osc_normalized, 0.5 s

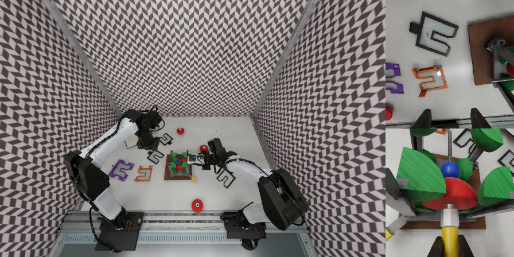R 271 -60 102, 16 74 -66, 97 1 26, 15. L 307 172 192, 3 4 -100, -19 -98 -5, 39. Camera -45 -55 799, 63 1 -77, 0 -100 -1

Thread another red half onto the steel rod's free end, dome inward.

[0.000, 0.000, 0.000, 0.001, 0.005, -0.002, 1.00, -0.048, 0.459, -0.020, 0.089, 0.051, -0.265, 0.13]
